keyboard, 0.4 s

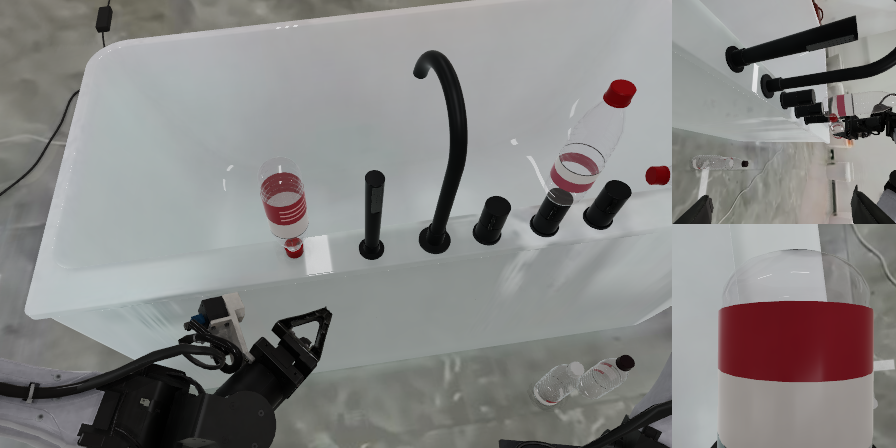R 635 630 511, 39 92 10, -1 11 -99, 58. L -52 564 221, 56 31 77, 40 -91 8, 74. Camera 1285, -3 83 56, 100 4 0

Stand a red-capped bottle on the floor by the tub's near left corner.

R> a18 r31 s47 i2 q2 j7 x11 L> x1
